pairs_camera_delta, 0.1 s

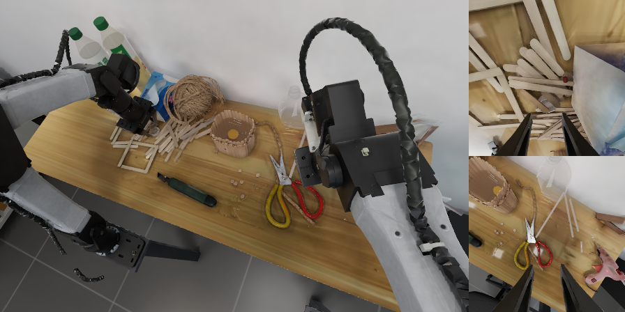R 161 9 502, 8 0 100, 97 -24 -8, 40. L -255 -86 772, 21 34 91, 43 -87 23, 43. Camera 651, -17 -41 -90

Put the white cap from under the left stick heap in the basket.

R: position x=+0 y=+0 z=+0 rotation rx=+0.0 ry=+0.1 rz=+0.1 grip=-1 | L: position x=+0 y=+10 z=+18 rotation rx=-0.7 ry=-0.8 rz=-0.1 grip=-1
